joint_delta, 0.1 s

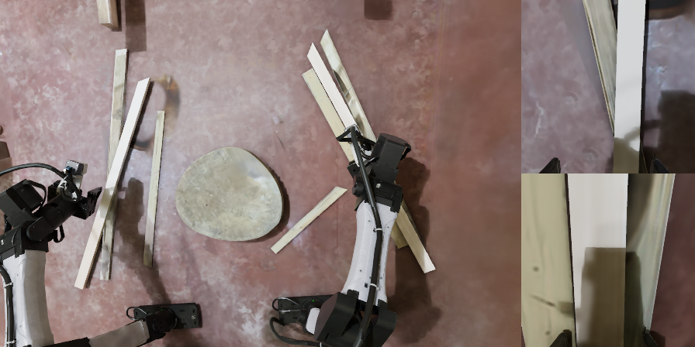R joints -25 116 79 -36 2 -48, 396 -412 30, 26 -15 -95, 35 -91 24, 44. L joints 19 107 85 -47 8 46, 416 339 115, 38 -1 -93, -44 -88 -17, 55. Camera 422 -251 903, -3 15 -99, -13 -98 -14

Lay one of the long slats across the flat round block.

R501500500500501499497 L500500500500500500501
